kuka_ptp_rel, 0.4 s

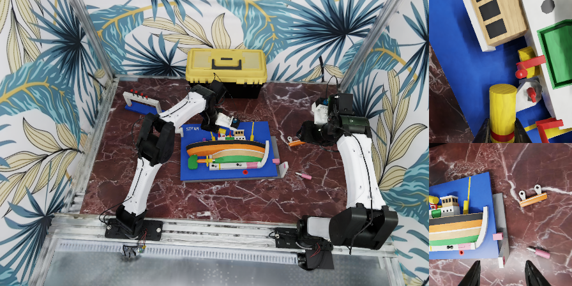R joints -3 73 76 -65 -13 4, 300 -280 224, 43 21 -88, -2 -97 -25, 43. L joints -30 134 118 -63 10 74, 419 28 54, 5 -25 -97, -96 25 -12, 23. Camera -179 10 979, 50 2 -87, 5 -100 1

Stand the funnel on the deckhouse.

R: GRIP(42.6)
L: PTP_REL {A1 0.13, A2 2.44, A3 5.43, A4 -3.32, A5 1.34, A6 5.28}
L: GRIP(0.0)
